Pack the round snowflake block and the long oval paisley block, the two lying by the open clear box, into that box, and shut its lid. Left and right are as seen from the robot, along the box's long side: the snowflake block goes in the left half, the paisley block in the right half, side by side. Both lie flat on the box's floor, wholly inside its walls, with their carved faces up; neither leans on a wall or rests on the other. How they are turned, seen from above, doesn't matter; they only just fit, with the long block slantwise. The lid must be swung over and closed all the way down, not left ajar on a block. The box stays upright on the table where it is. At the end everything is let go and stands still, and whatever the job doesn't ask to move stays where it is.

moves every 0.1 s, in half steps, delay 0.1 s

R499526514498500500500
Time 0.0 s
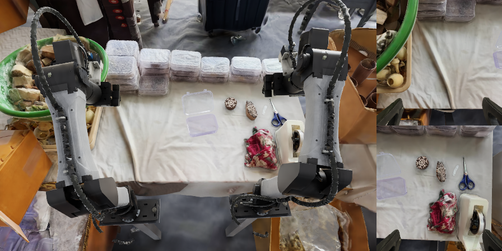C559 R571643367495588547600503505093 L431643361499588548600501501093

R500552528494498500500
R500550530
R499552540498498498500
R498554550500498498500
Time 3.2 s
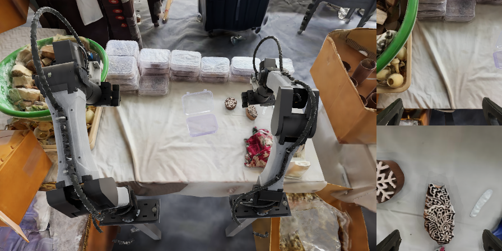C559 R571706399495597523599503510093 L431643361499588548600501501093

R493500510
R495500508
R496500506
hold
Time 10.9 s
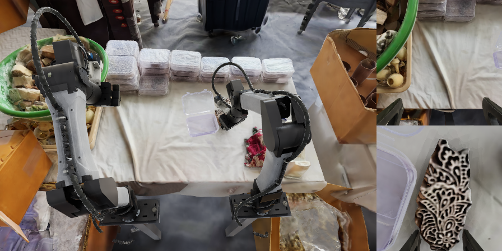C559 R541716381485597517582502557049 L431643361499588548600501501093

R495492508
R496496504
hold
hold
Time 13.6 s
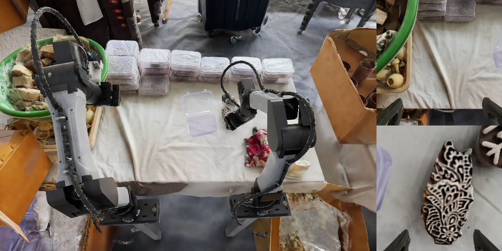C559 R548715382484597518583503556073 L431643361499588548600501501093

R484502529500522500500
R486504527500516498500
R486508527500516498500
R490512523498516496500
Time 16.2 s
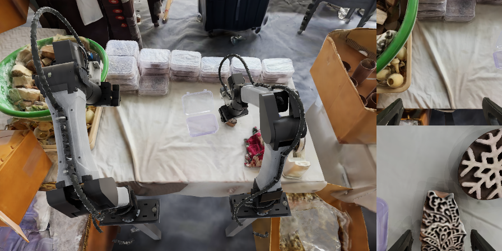C559 R544715391489597521592502538067 L431643361499588548600501501093

hold
hold
hold
R502500500500500500467
R502500500500500500467
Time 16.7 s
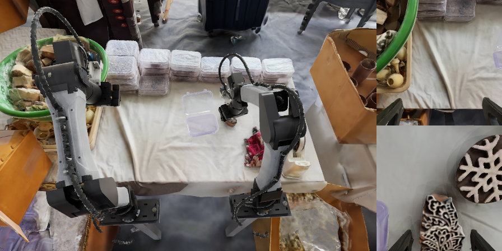C559 R544715391489597522593502538059 L431643361499588548600501501093

R502500500500500500482
R500500500500500500491
R500500500500500500491
R500500500500500500491
R500466500
R500430500
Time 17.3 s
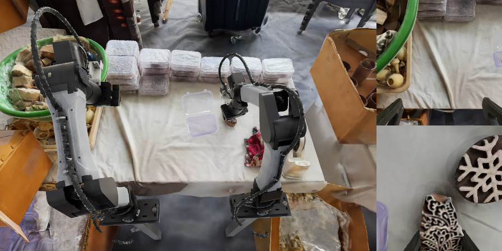C559 R544715391489597522593502537043 L431643361499588548600501501093

R481412489500490500490
R464406473502480500490
R443430458500464500490
R431456451500452500490
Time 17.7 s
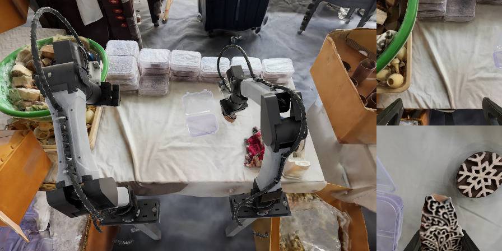C559 R541706391489597521591502541043 L431643361499588548600501501093

R429478457500448502490
R433484463500452502490
R442484470502458502490
R452488474502470502490
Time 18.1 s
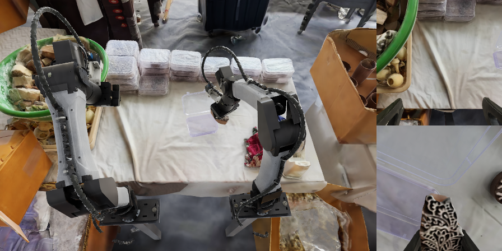C559 R530704386485597517579502561043 L431643361499588548600501501093

R461490481502480504490
R467490486502488504490
R471492488502492504490
R473494488502494504490
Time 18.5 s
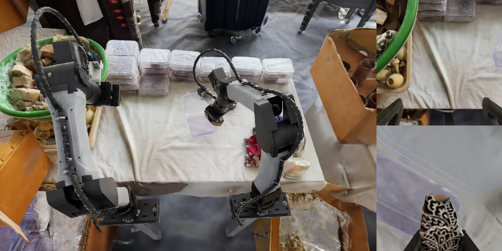C559 R525704384483597515573502568043 L431643361499588548600501501093

R475494490502494504490
R476496492
R476498492
R480498495
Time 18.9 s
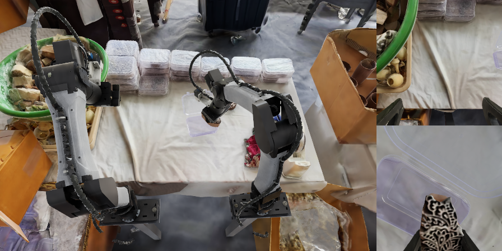C559 R522704383483597515571502570043 L431643361499588548600501501093

R486498495
R492498497
R494498498
R494498496
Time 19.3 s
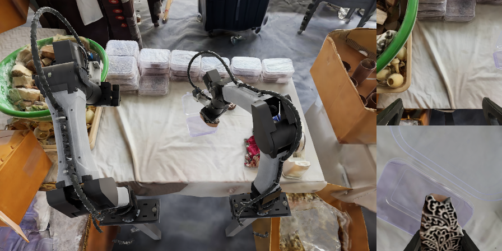C559 R520704383482597515571502570043 L431643361499588548600501501093

R494498496
R494498496
R494500496
R496498496
R498498496
hold
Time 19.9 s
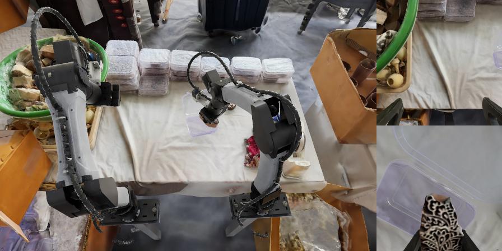C559 R520704382482597515571503570043 L431643361499588548600501501093

hold
R500496500
R500494502
R500494502
R500494502
R502504496500500500490
R505516492498500498490
R505524492
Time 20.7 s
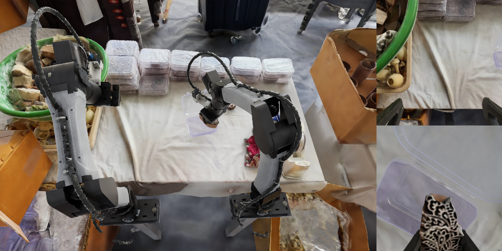C559 R520705382481597514571503570043 L431643361499588548600501501093

R504526496
R500528504
R499530508
R497528508
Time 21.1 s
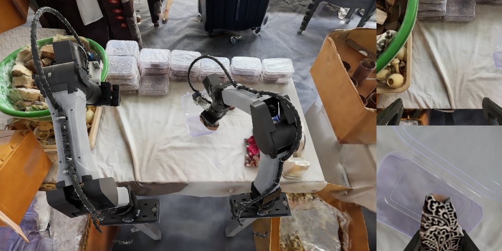C559 R520707381481597514571503570043 L431643361499588548600501501093

R500532506500500500490
R500538504
R502542502
R500542504
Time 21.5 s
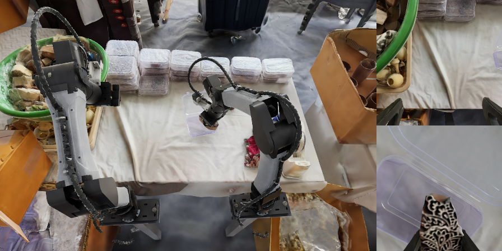C559 R520709382480597517571502570043 L431643361499588548600501501093

R500538504
R502534502
R502528500
R504526498
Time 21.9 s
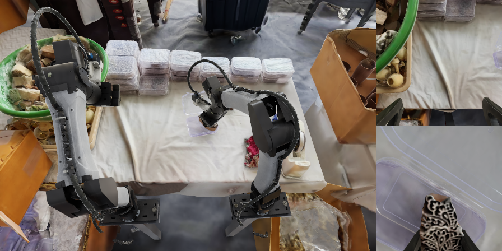C559 R519711383480596517571502570043 L431643361499588548600501501093

R504526496
R504526496494500498490
R504522494
R504512496
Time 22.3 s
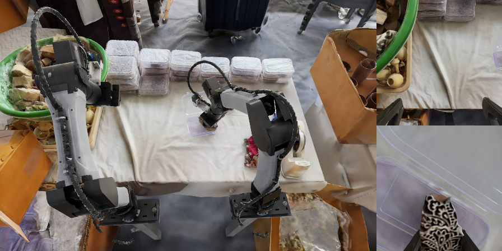C559 R519713382481597516571503570043 L431643361499588548600501501093

hold
hold
hold
R500500502500500500514
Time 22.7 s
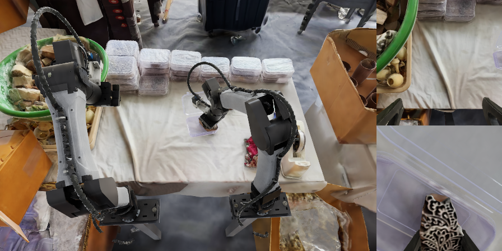C559 R520714382481597515571503570043 L431643361499588548600501501093

R500500502500500500509
R500500502500500500506
hold
hold
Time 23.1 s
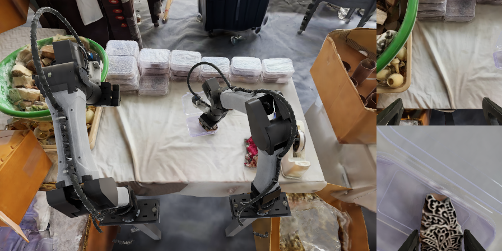C559 R520714382481597515571503570052 L431643361499588548600501501093

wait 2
R500476500
R500452500
R506422506
R513400513502498498500
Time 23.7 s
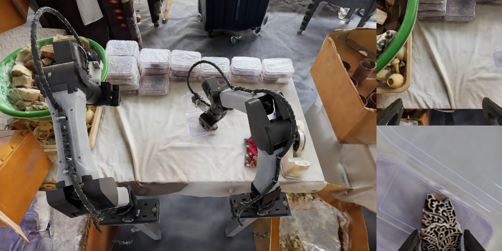C559 R519712382481597514571503570052 L431643361499588548600501501093

R534416529500496498511
R557440540498494498511
R571470543496492496507
R571496543492490493511
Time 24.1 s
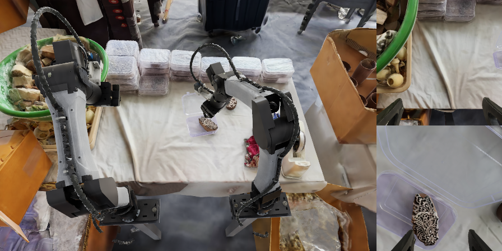C559 R523700390481597517571502571062 L431643361499588548600501501093

R565508541488486493511
R561508543488486493506
R561500545492486495510
R557498540492486495510
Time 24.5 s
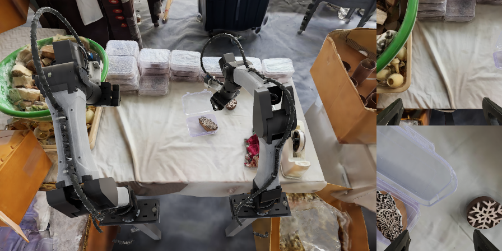C559 R534701400483598514569502573075 L431643361499588548600501501093

R550500532492486497506
R542502523492488497500
R528502506492490497500
R520504501492492497506
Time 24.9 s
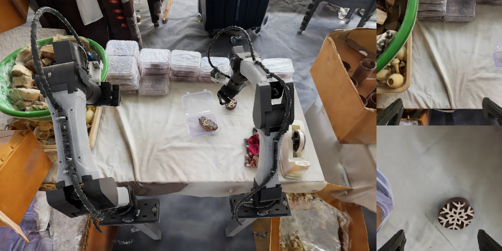C559 R542702408483598512566502575083 L431643361499588548600501501093

R518508501492494499506
R520510505494496500500
R522512506494496500500
R518510503494496500500
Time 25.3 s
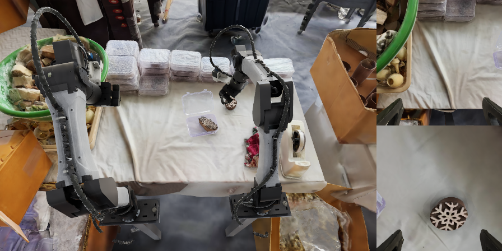C559 R544703410484598510564502577088 L431643361499588548600501501093

R514506505
R514506503
R516506503
R514504499
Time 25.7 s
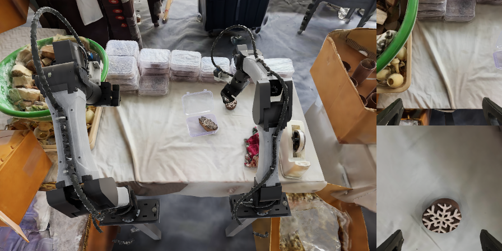C559 R546704412484598510563502578088 L431643361499588548600501501093

R508502497
R505500492
R502498494
R503498492
R503498492
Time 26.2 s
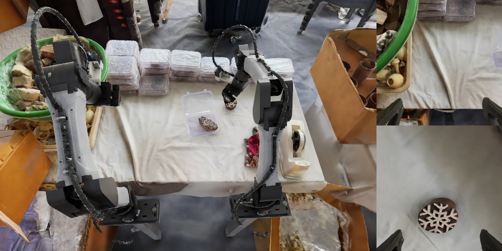C559 R547705413484598510563502578088 L431643361499588548600501501093

R502500494
R502500496
hold
hold
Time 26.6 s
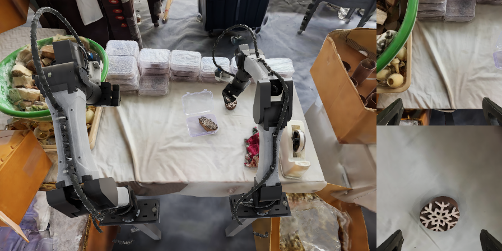C559 R547704412484598509562503578088 L431643361499588548600501501093

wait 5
R502516498
R502530498
R502540494
R502536496
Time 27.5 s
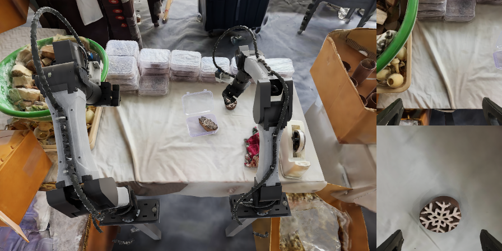C559 R547706412484598508562504578088 L431643361499588548600501501093

R500530500
R500526502
R500528500
R500528500
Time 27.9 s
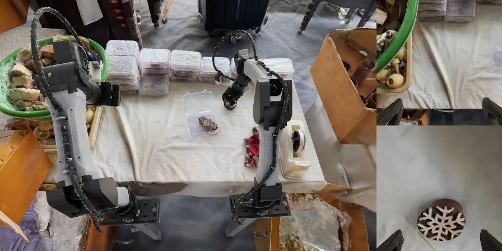C559 R547710411484598507562504578088 L431643361499588548600501501093

R500528500
R500528500
R500524498
R500518498
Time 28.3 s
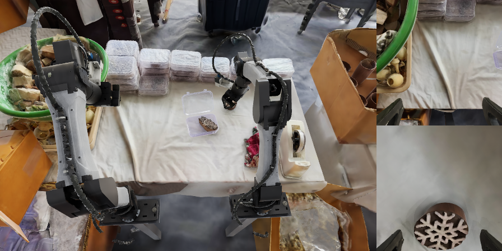C559 R547713411484598508562504578088 L431643361499588548600501501093

R500512498
R500510498
R500510496
R500508496
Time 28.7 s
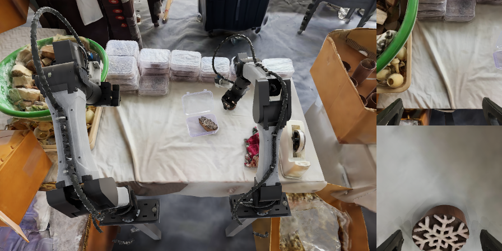C559 R547714411484598508562504578088 L431643361499588548600501501093

R500504498
hold
hold
hold
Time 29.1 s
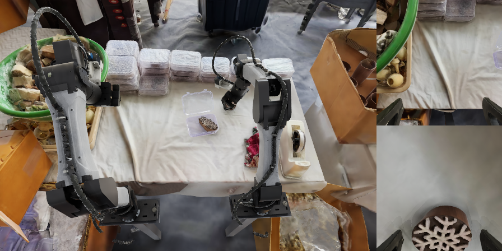C559 R547715411484598508562504578088 L431643361499588548600501501093

hold
R500500498500502500463
R500500498500502500463
R500500500500502500480
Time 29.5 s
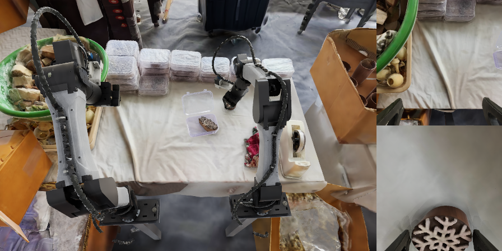C559 R547715411484598508562504578067 L431643361499588548600501501093

R500498500500502498490
R500498500500502500490
R500498500500500500490
R500466498
R498432496
R487412481502490500490
R478398468504480500490
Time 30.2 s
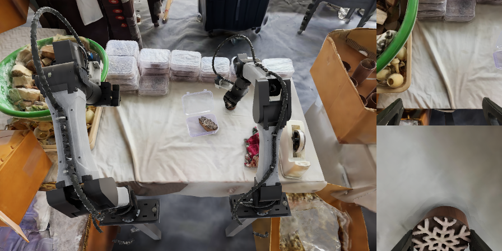C559 R547714410484598506562505578062 L431643361499588548600501501093

R466414443504466500490
R455428431506454500490
R438454419504446500490
R430468421504442502490
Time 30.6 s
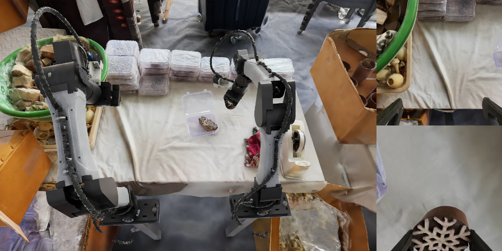C559 R544705403483599504552505585062 L431643361499588548600501501093

R447472450506456502490
R447472462508456503490
R440468468510454505490
R425470458508448505490
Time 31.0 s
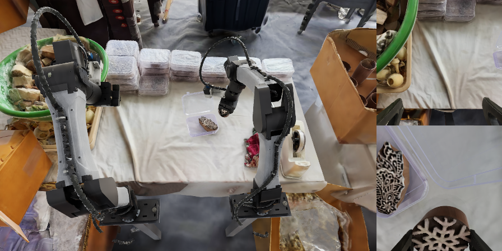C559 R536705394483599498532507595062 L431643361499588548600501501093

R411468455508444505490
R434468469508458505490
R436470467506458504490
R436470465506456504490
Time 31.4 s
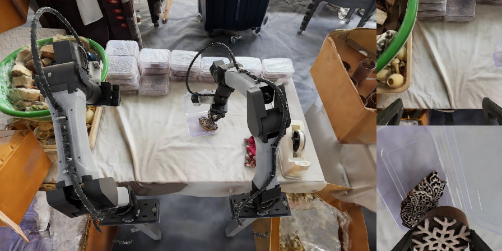C559 R524705388483598495508506599062 L431643361499588548600501501093

R448470470506464504490
R442472468504462504490
R448474470504464504490
R450474474504464504490
